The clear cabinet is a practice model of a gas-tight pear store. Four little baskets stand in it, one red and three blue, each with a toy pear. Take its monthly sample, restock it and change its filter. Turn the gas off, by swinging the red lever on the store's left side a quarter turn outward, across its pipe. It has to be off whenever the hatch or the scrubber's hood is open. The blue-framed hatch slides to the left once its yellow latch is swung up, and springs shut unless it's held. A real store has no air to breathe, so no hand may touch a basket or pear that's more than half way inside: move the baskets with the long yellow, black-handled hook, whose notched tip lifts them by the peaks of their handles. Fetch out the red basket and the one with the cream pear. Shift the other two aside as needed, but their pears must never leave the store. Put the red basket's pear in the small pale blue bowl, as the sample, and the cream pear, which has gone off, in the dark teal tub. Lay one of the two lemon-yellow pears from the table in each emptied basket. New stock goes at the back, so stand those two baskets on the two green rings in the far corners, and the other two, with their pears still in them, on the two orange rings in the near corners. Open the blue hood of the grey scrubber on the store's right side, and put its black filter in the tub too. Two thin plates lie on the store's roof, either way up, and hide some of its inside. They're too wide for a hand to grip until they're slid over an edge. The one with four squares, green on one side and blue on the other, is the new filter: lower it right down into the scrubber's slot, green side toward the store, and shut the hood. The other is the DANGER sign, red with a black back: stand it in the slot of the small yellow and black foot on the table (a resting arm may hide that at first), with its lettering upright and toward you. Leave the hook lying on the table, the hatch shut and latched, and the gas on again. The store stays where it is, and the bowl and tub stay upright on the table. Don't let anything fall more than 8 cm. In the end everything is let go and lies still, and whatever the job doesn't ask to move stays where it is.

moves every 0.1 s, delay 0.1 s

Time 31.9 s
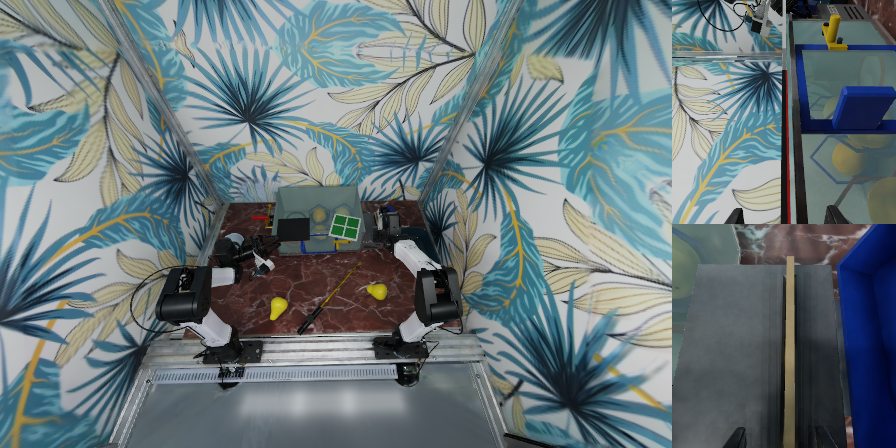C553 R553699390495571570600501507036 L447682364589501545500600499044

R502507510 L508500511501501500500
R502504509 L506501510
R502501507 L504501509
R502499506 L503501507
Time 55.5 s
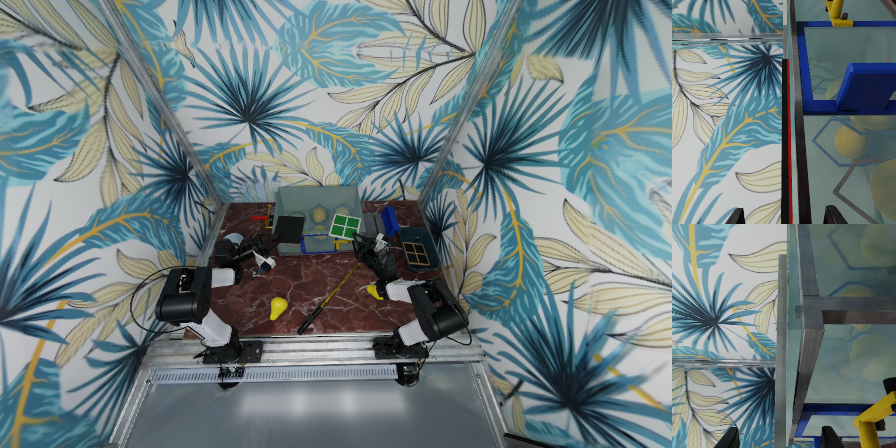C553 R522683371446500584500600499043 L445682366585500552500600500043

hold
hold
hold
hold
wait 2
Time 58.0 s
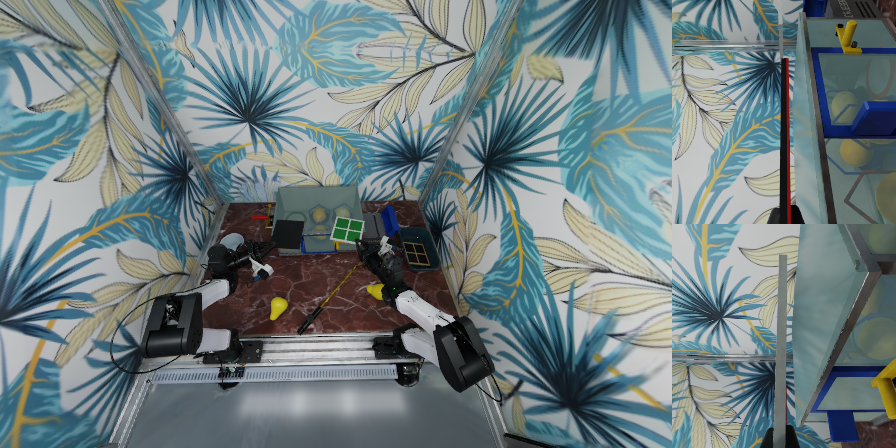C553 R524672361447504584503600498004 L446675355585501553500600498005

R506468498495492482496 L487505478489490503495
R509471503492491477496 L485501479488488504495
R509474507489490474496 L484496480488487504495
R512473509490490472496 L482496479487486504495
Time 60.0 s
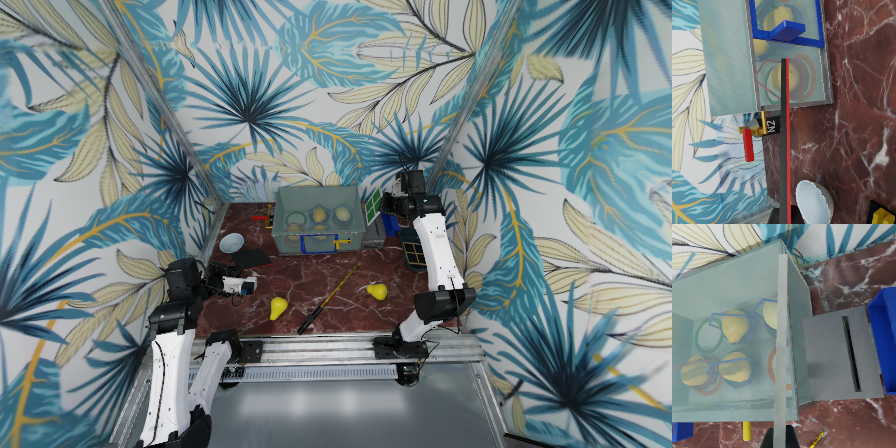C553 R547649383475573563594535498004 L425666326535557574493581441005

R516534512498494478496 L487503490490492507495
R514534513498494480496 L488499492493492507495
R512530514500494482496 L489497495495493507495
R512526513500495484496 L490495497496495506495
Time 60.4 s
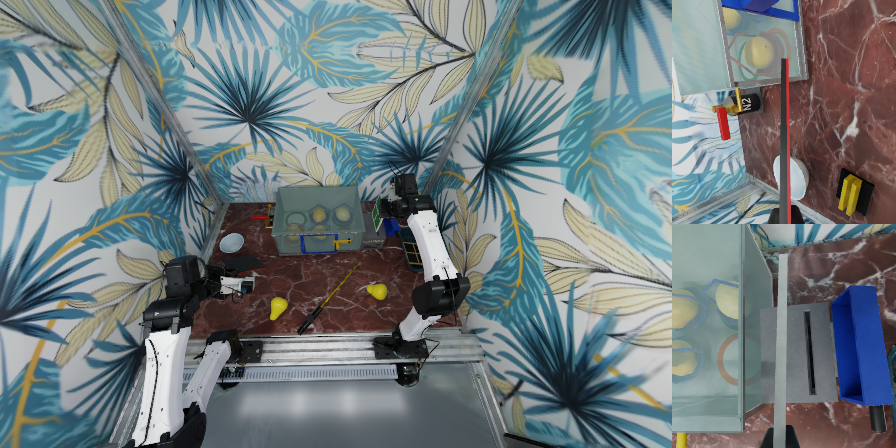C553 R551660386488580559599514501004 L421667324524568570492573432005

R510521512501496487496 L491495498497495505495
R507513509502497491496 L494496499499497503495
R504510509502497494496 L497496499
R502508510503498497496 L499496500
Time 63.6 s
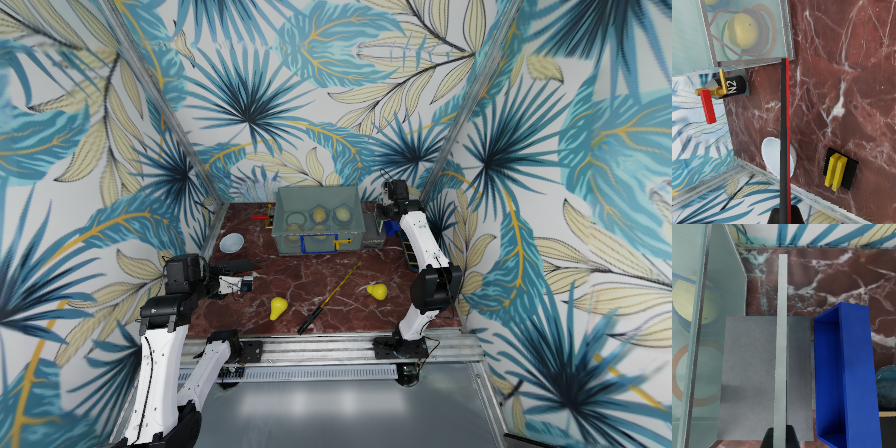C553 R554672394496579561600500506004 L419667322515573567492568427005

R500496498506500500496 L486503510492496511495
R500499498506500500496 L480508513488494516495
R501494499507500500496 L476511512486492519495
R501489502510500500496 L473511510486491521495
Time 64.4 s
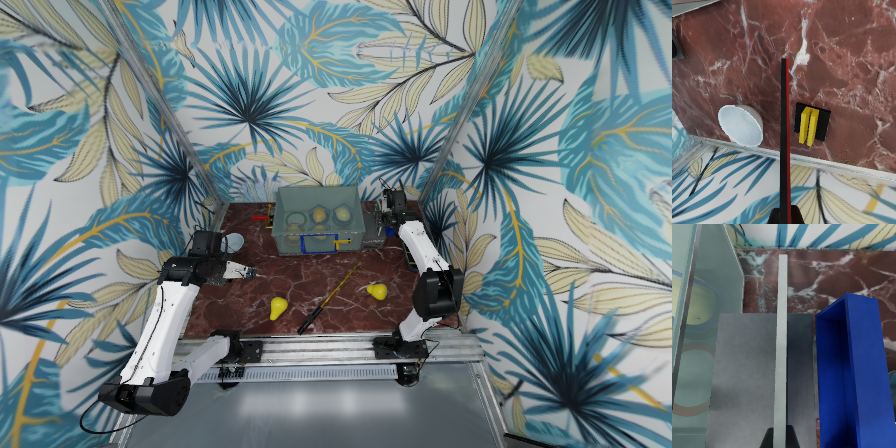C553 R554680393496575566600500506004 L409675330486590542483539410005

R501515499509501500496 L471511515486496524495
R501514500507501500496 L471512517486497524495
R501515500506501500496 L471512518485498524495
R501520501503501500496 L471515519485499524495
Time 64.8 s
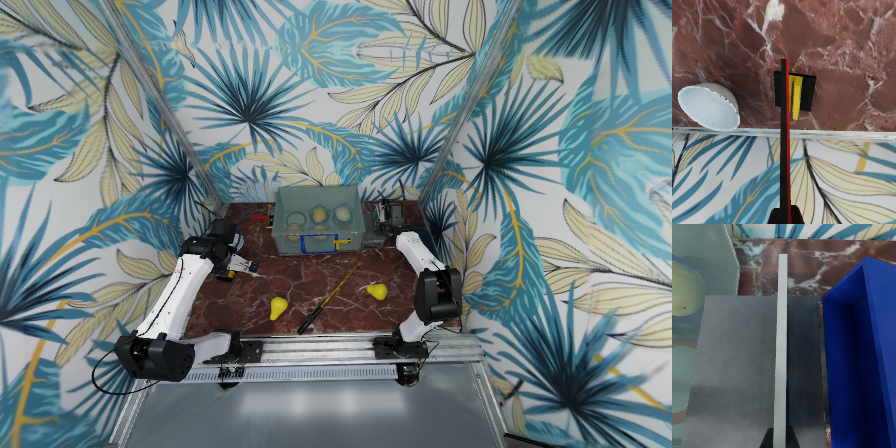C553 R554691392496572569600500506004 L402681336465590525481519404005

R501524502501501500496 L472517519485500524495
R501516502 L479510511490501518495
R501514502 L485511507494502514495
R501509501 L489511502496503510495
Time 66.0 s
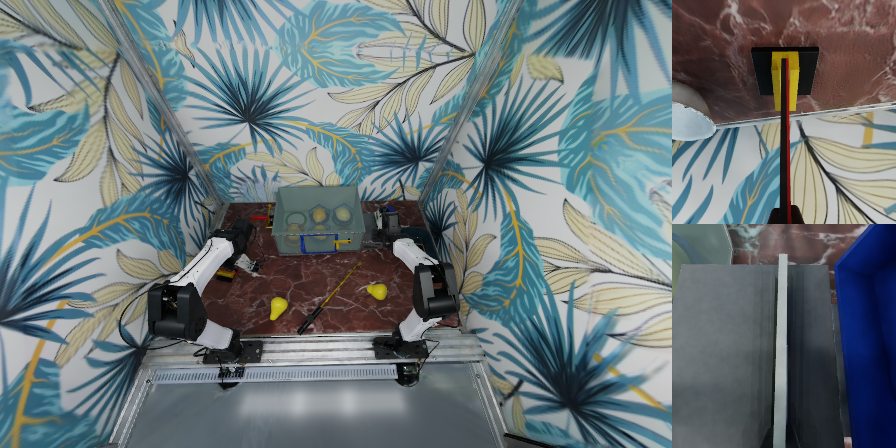C553 R554701392496571570600500506004 L393696345443582511480500402005

L498499499499501501495
L500498499500500499495
L500497499
L500497499
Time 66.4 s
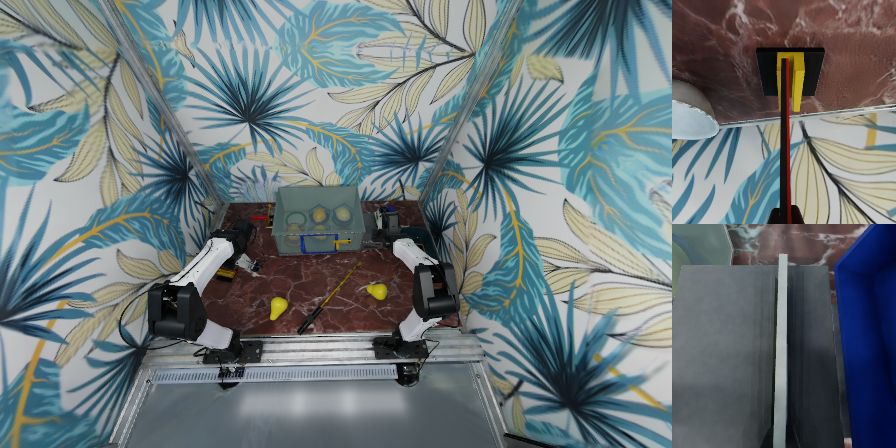C553 R554701392496571570600500506004 L394696346444582513480501402005

L500497498
L499497498
L499498497
L499498497
L499498497
L499498497
L499498497
L499498498
L500498498
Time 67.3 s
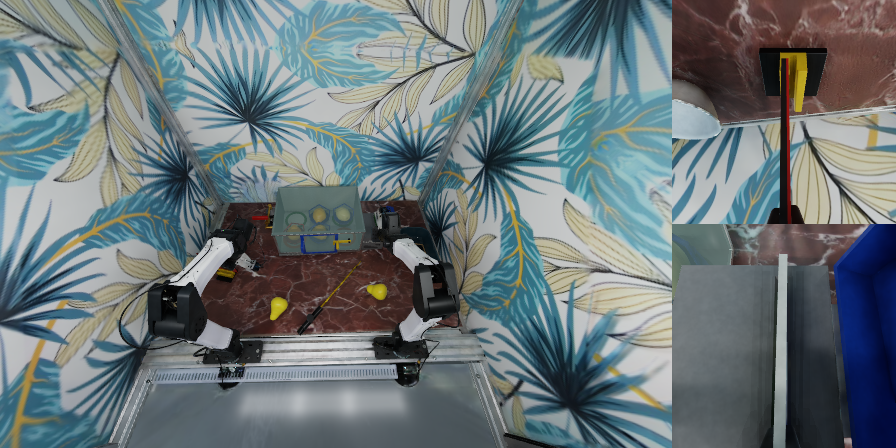C553 R554701392496571571600500506004 L394696346444582513480502402005

L500498498
L500499497
L499500497
L499500497
R500501499499500500536 L498501496500500500495
R501501500499500500536 L498503496501500500495
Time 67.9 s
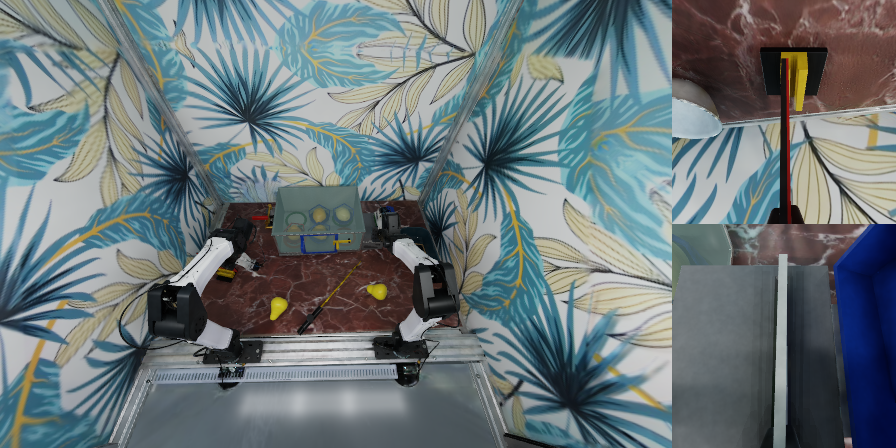C553 R554701392497571571600499505010 L394695346444582513479502402005

R499501499499499501523 L498507495
R496501499499497502500 L498511494499501500495
R495490488499497502500 L498510494
R495480478498497502500 L498506496
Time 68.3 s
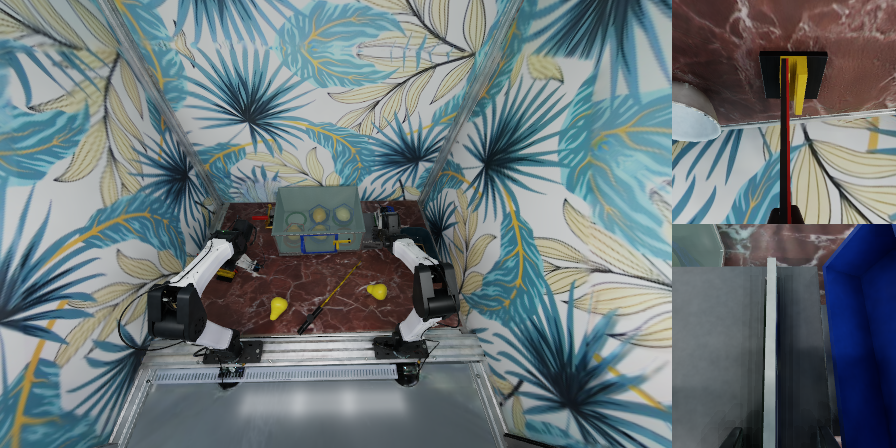C553 R555701392499571571600498504039 L394697346444582514479502402005

R496472470498496502500 L498504496
R497465466503497506500 L498504495
R498466464507498510500 L498504495
R496477470506497510500 L498504495
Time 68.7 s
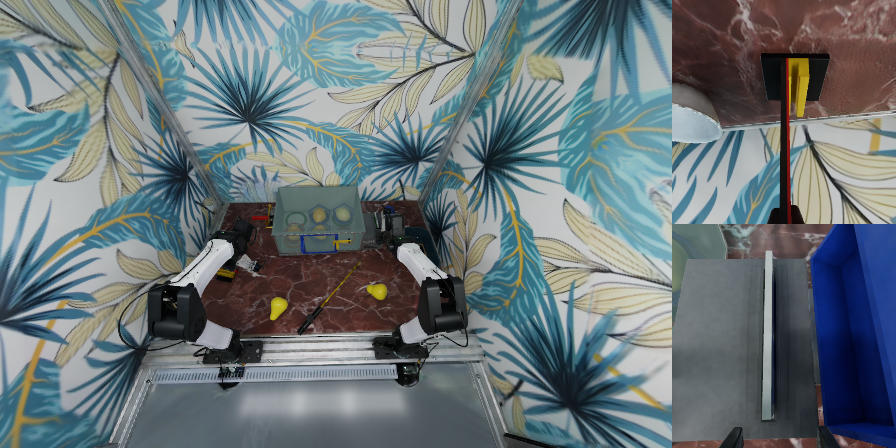C553 R557694383499570571600498503039 L394697346445582514479503402005

R497483470509497511500 L498504495
R499486469513497512500 L498503494
R500488468514497512500 L498504494
R499481471517496512500 L498502495
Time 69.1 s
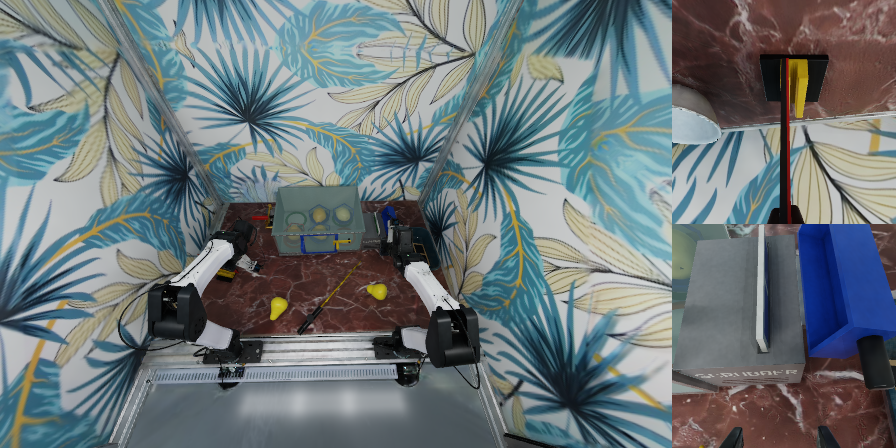C553 R560693370497566575600504501039 L394698346444582514479502402005

R498478474518496512500 L498501496
R498483470516495511500 L498501497
R495484481513495509500 L498501497
R497484482516494511500 L498501497
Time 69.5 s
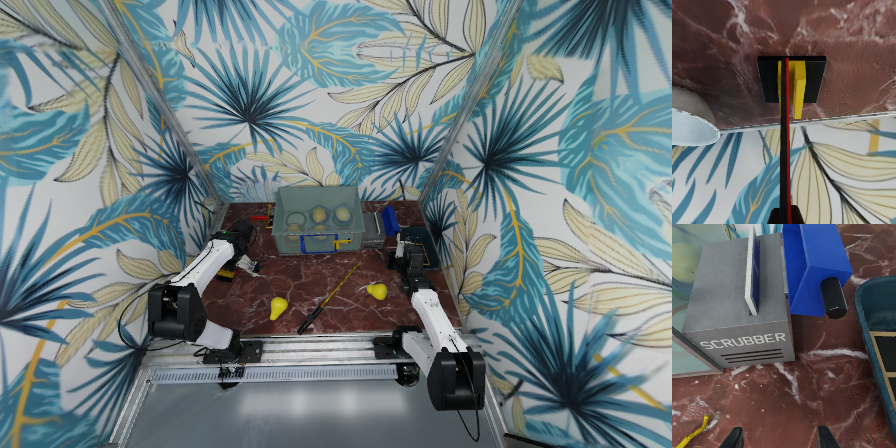C553 R563692358494556582599512499039 L394698346444582513479502402005

R500485479519494513500 L498501497
R506489488521496515500 L498501496
R504485506524495516500 L498501497
R502478530526494515500 L499500498
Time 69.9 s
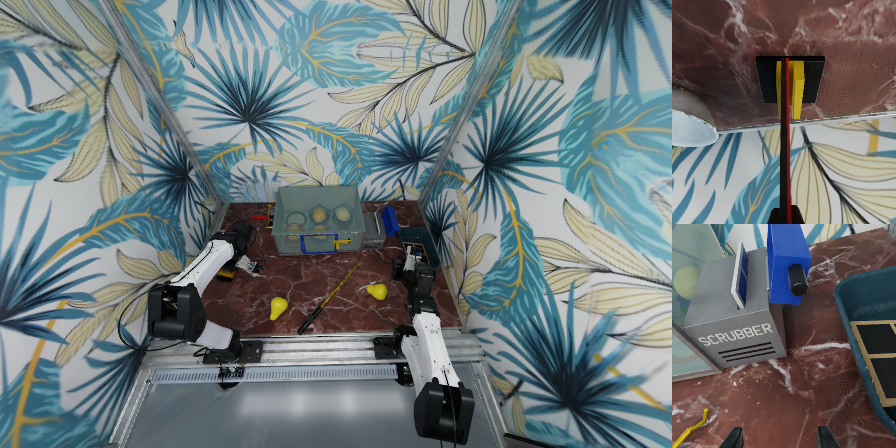C553 R569694351493544590597523496039 L394698345444582513479501402005

R501473540527494513500
R499462540528494509500
R500458536527495506500
R500459530524496503500
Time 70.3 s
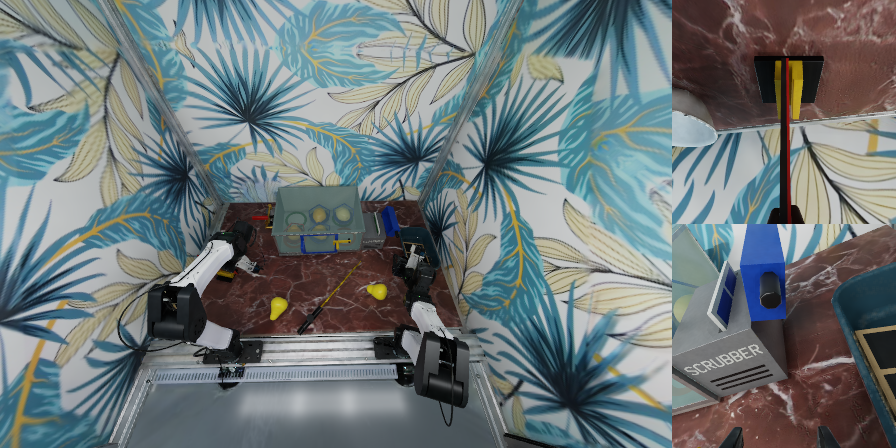C553 R572699359490534593593537497039 L394698345444582513479501402005

R500467526520496502500
R499473522516496502500
R499474519514496501500
R498473517513496500500
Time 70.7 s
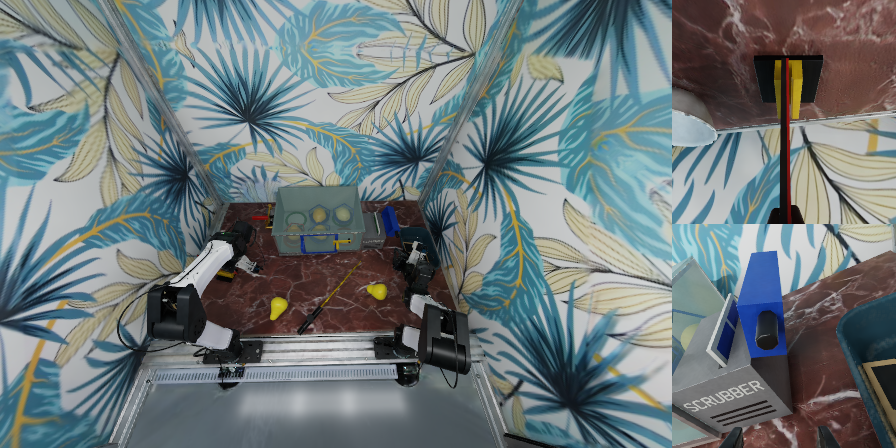C553 R574698365490525596591541499039 L394698345444582513479501402005

R499474517512497500500
R499476517511497500500
R499479516510497500500
R498479514510496500500
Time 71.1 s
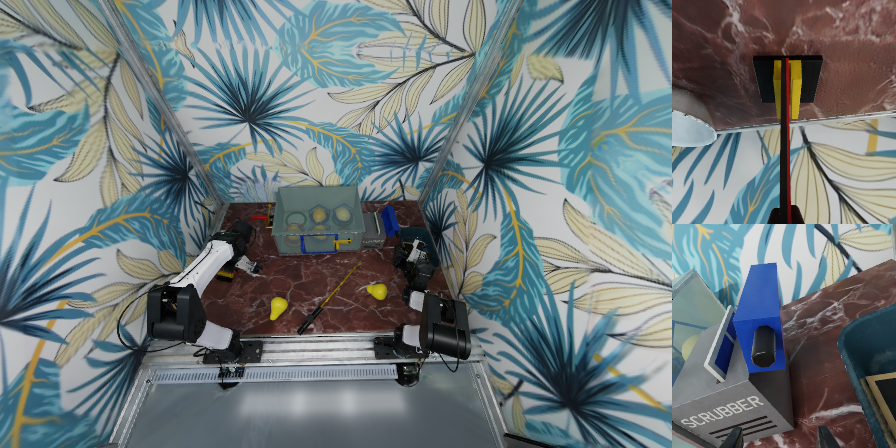C553 R574698368491521597590543499039 L393698345444582513479501402005

R497479512509496499500
R497478511509496499500
R496478510508496499500
R496480509508496499500
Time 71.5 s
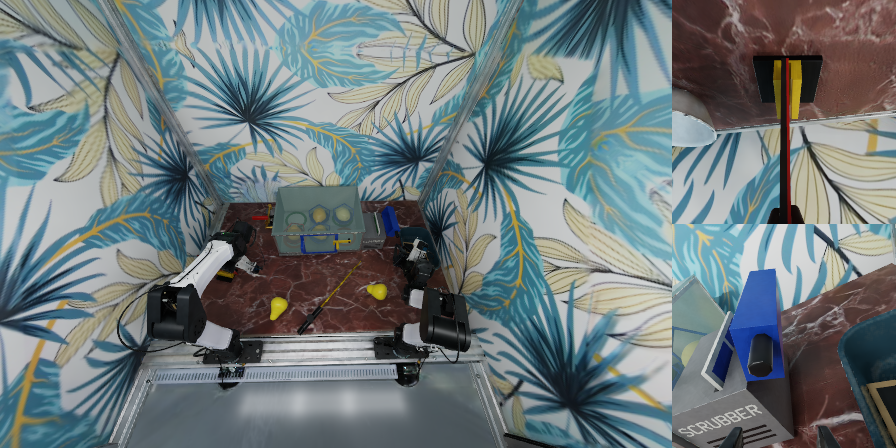C553 R575697370491519598590544500039 L393698345444582513479501402005

R496482508507496499500
R496483508507496498500
R496483508506496498500
R495483507506495498500
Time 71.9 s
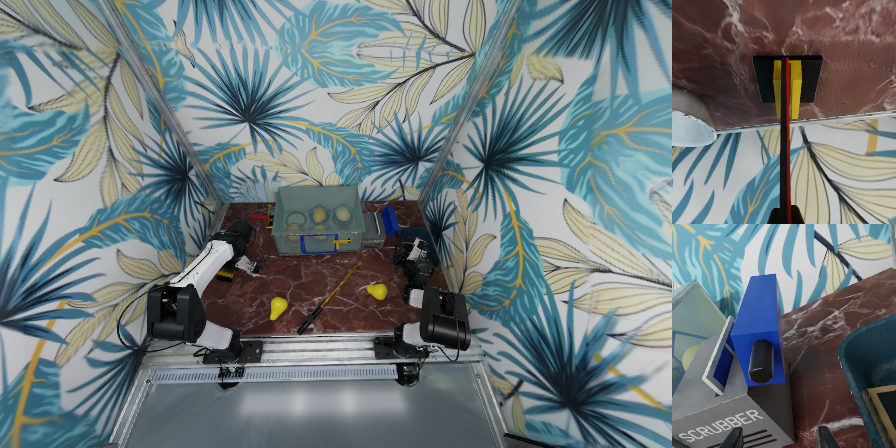C553 R575697370491518598590544500039 L393698345444582513479501402005

R496484507506495499500
R495484507506495499500
R495484507506495499500
R495483507506495498500
R495484507506495498500
R495484507506495498500
R495484507506495499500
R495484507506495499500
R495484507506495499500
R495484507506495498500
R495484507506495498500
R495485506505496499500
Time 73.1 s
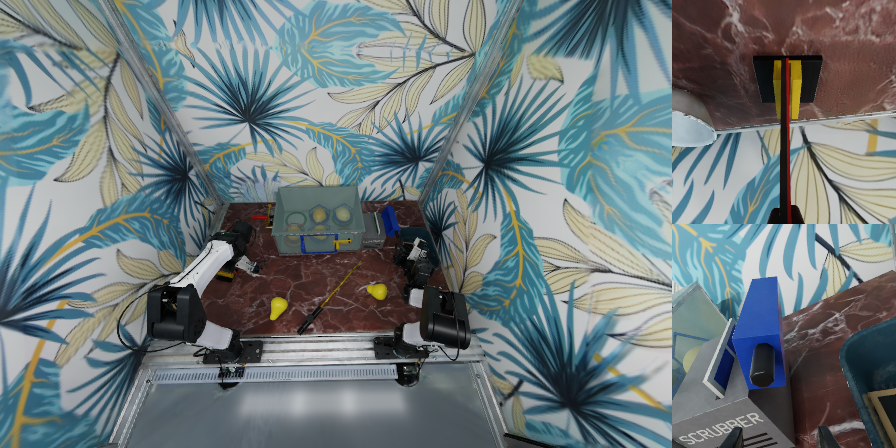C553 R575696371491516598590544501039 L393698345444582513479501402005

R495488505504496499500
R495489504504496499500
R496489504504496499500
R495489504504496499500
R495489504503496499500
R495489504503496499500
R495489504503496499500
R495490504503496499500
R495490504503496499500
R496491503503497499500
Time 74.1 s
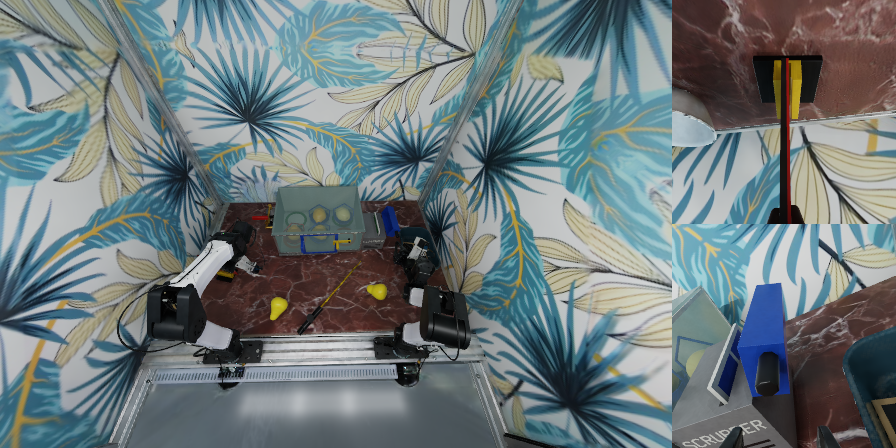C553 R575694371491515598590543502039 L393698345444582513479501402005

R496493502502497499500
R496493502502497499500
R496493502502497499500
R496493502502497499500
R496492517503498498500 L500506499497500500495
R496492531504500496500 L500512499494500501495
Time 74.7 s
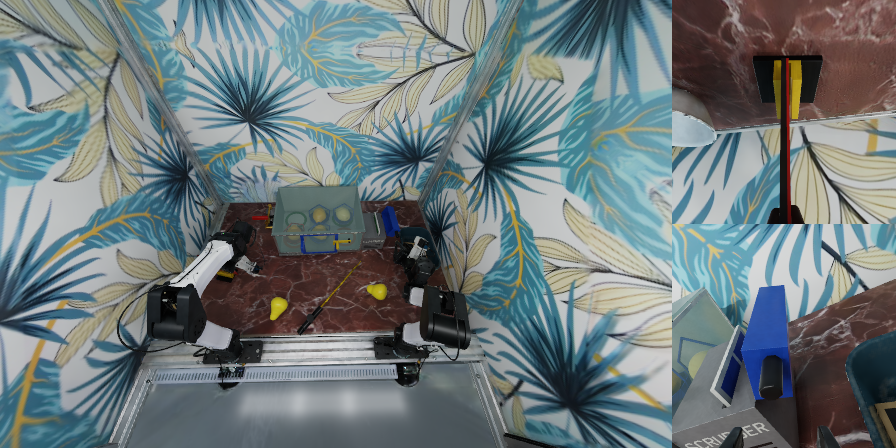C553 R575694372490514598590543503039 L393698345444582513479501402005

R498496530503501496500 L500512499494500501495
R498501524502501497500 L500513499494500501495
R500502518501502498500 L500511499495500501495
R493495512501502493500 L500512499495499501495
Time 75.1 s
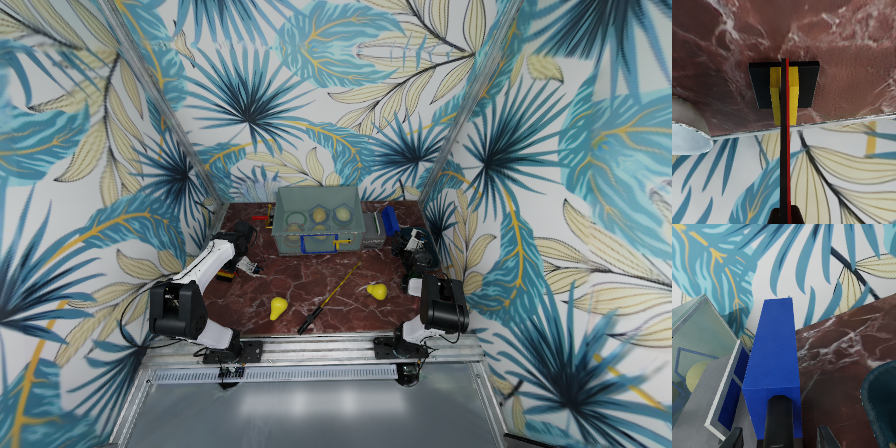C553 R573693381489513599591542505039 L393700345444582511479498402005

R486488506501503487500 L500514499495499501495
R484488500501503479500 L499511499499499500495
R488488498501504474500 L499507499504498500495
R488491498501502471500 L499507499504498500495
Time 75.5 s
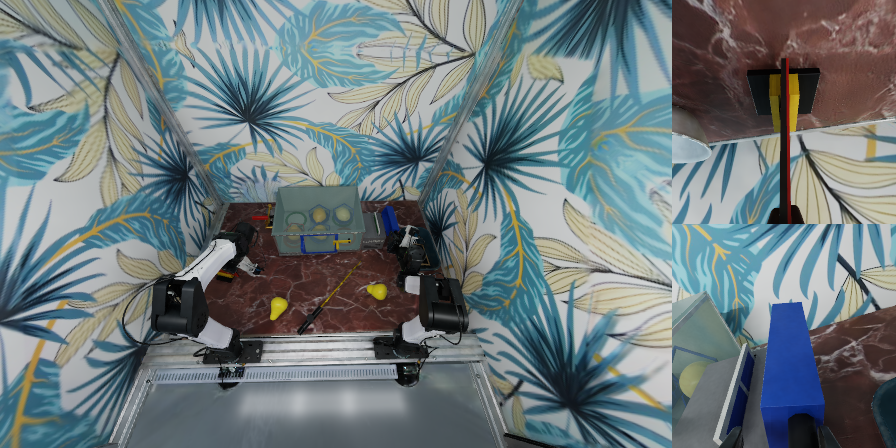C553 R569691383492514599595531503039 L393703345444582510479497402005

R485492499502501470500 L499506499504499500495
R482492499503500469500 L499504500
R481491499504500469500 L499502500
R479502498501499469500
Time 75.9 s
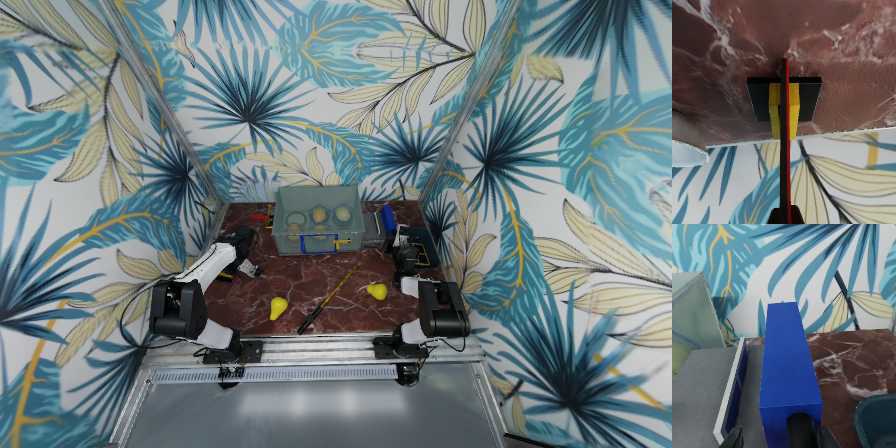C553 R566689382499514599600504501039 L393704344444582512479500402005

R479513496499498470500
R480520494498498470500
R481526492497499469500
R481529492495499469500
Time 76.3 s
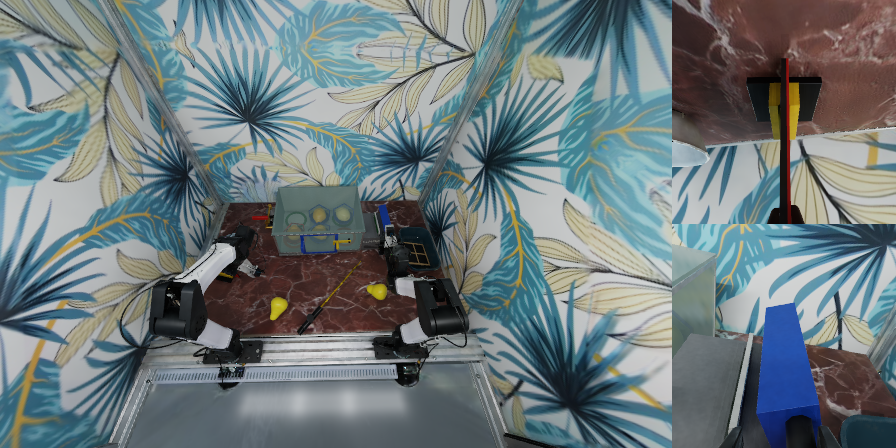C553 R560689382503511599597475500039 L393704344444582512479500402005

R482531492494499469500
R486533492494499469500
R490533492494500468500
R492532493495501471500
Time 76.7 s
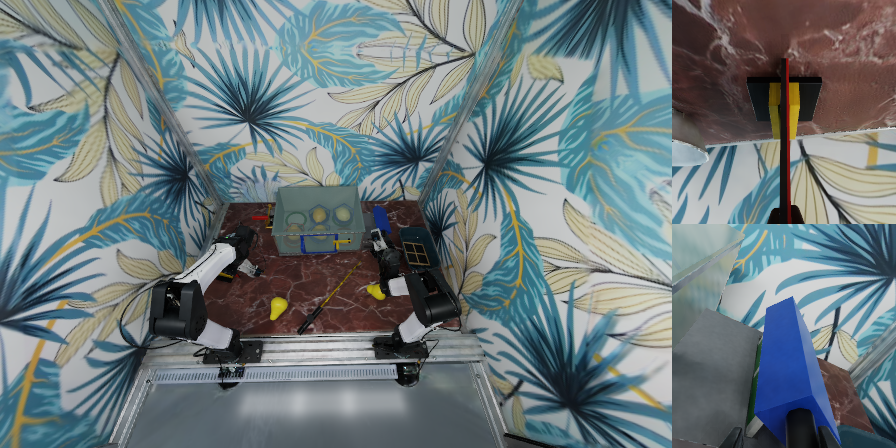C553 R554693381504510599586449501039 L393704344444582512479500402005

R491529493496501473500
R492525494497501481500
R492521495497501489500
R495514495498501494500
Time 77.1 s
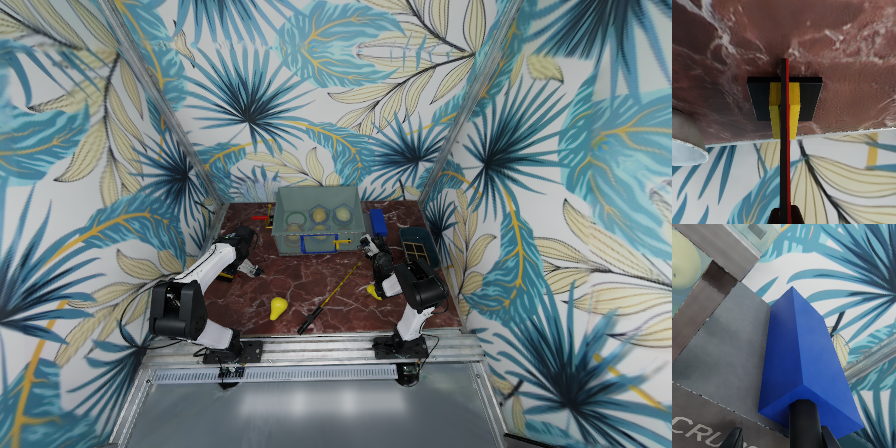C553 R551700381507510599572431502039 L393704344444582512479500402005

R495513496497500497500
R498509495496497497500
R502504495495495498500
R505501481495496497500
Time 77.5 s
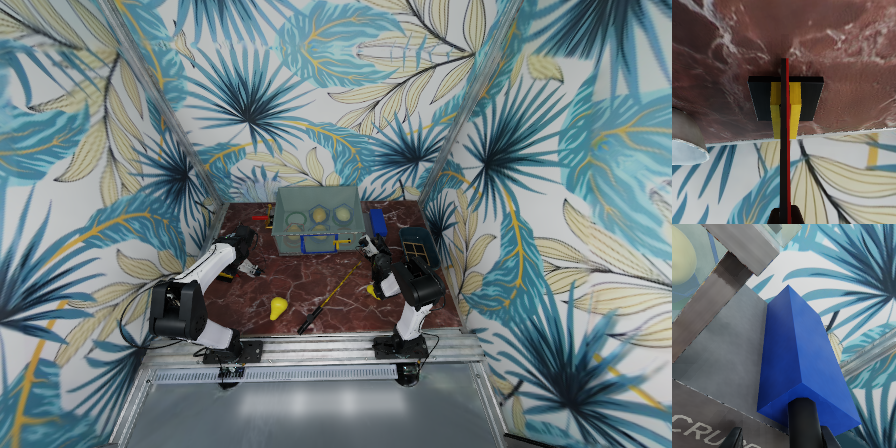C553 R551700381508509599570429501039 L393704344444582512480501402005

R505497466495497498500
R506498464496500498500
R492502469498502496500
R477509473498502494500
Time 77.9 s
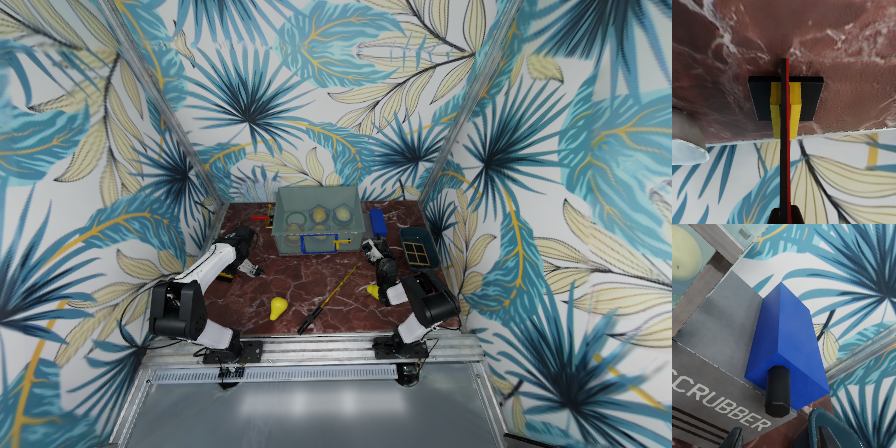C553 R553696373506510599570429503039 L393704344444582512480501402005

R474513476498503493500
R476507482500505494500
R476502489502507495500
R470497492504506496500
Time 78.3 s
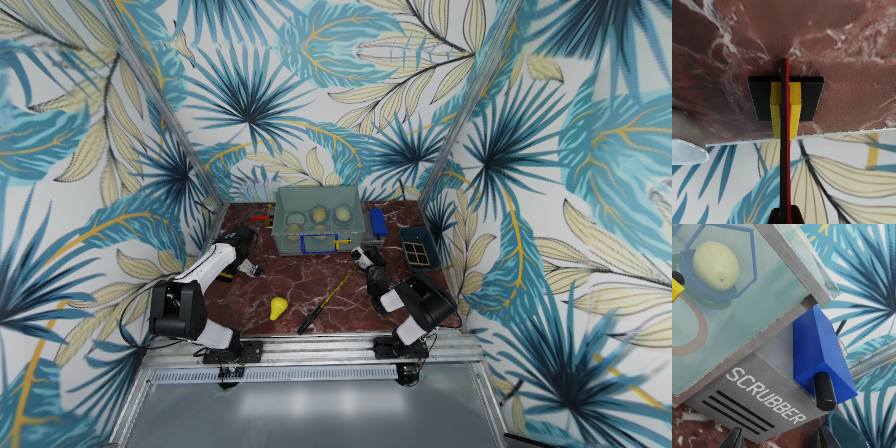C553 R541699366503512599566425507039 L393704344444582512480501402005

R478495497505506497500
R479496496504506497500
R476499493503505496500
R466501490502503496500
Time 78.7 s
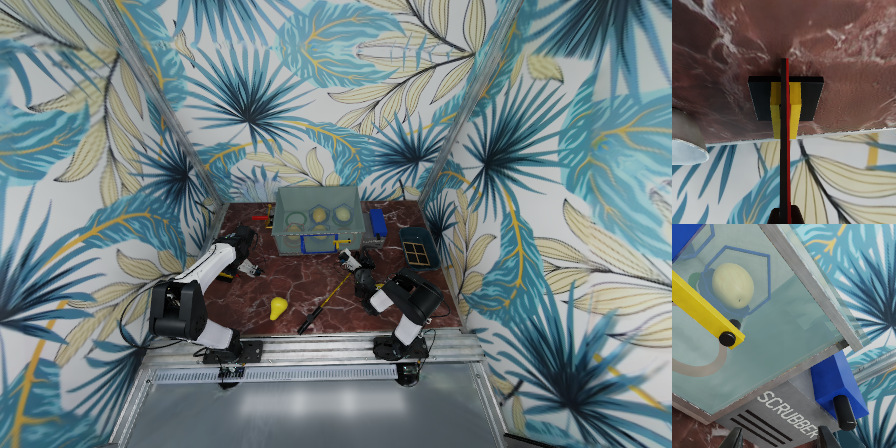C553 R530698364504508600563422504039 L393704344444582512480501402005

R476503492502503496500
R480504493501503496500
R482504494501503497500
R479503494501501498500
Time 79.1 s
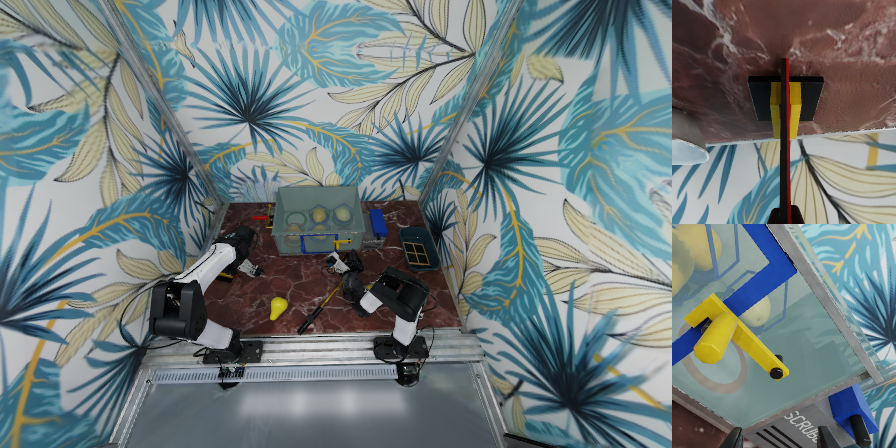C553 R519698362503506600560420503039 L393704344444582512480501402005

R479504494
R485505495500501497500
R489505496500501497500
R493506497
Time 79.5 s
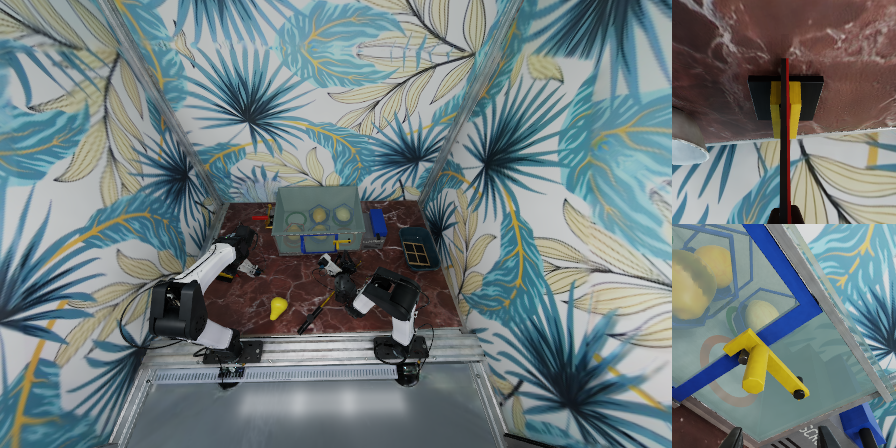C553 R511698360501505600560420503039 L393704344444582512480501402005

R495506497
R495506497
R493505497500500498500
R493506497
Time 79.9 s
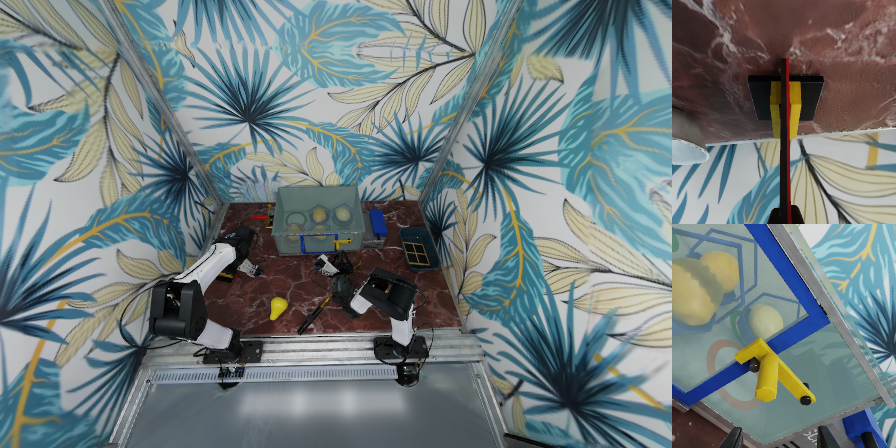C553 R508698360501505600559419503039 L393704344444582512480501402005

R493507497
R494506497
R497505498
R500505498
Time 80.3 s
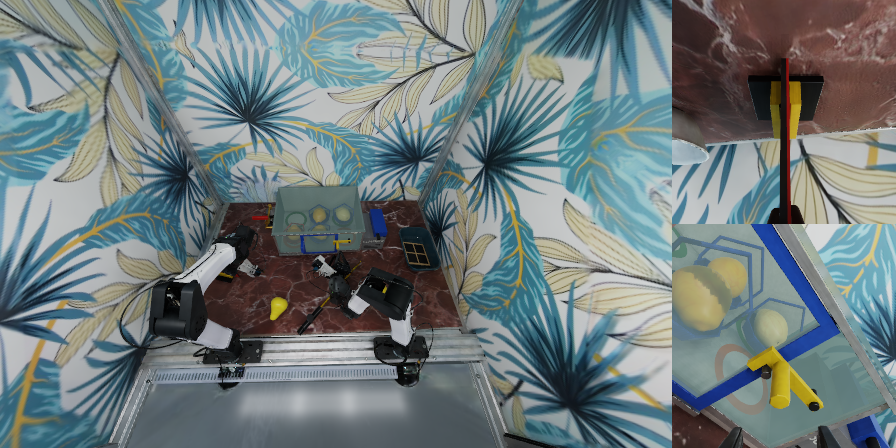C553 R506699359500505600558419504039 L393704344444582512480501402005

R501505498
R501505498
R501505498
R501505498
R501505498
R501504499
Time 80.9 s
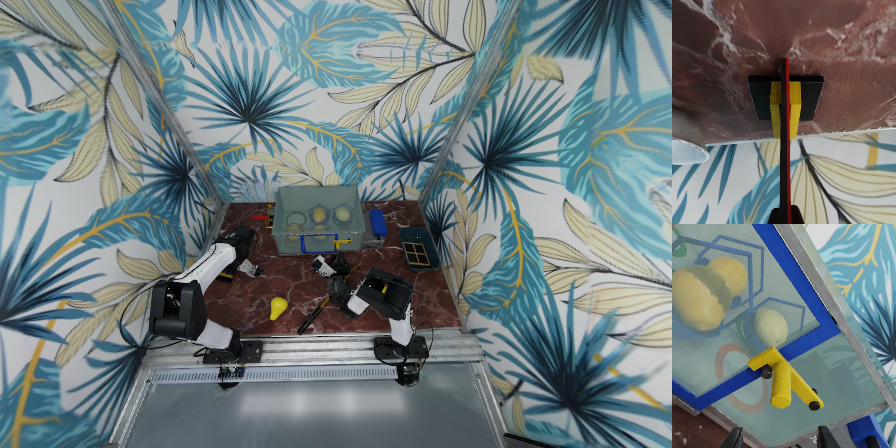C553 R506699359501505600558419503039 L393704344444582512480501402005

R501503499
hold
hold
hold
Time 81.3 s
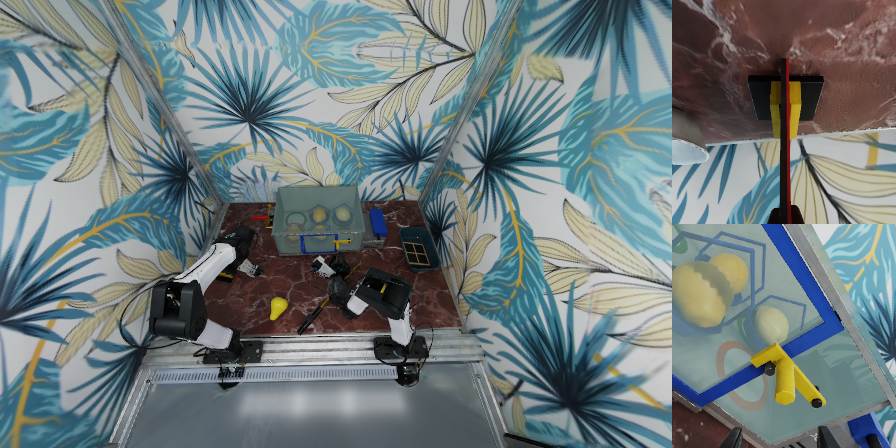C553 R506700359501505600558418503039 L393704344444582512480501402005

R498504514499497499495 L500500500500500500539
R497507529498495498495 L500501500500500500539
R495506531498494498500 L500501500500500500526
R497505529498496498500
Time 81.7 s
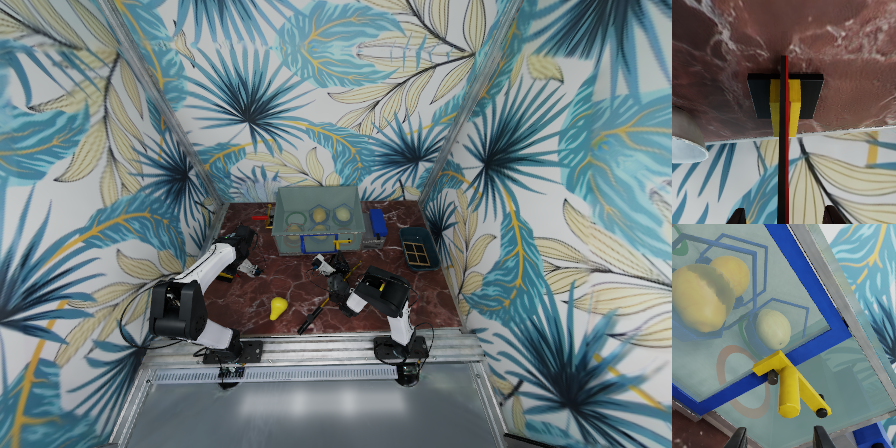C553 R506700363501505600558418504035 L393704344443582512480501402042

R496506523498496497500
R502494515498496503500 L508492498
R509482509498497508500 L515482497
R515477503497498517500 L521472496
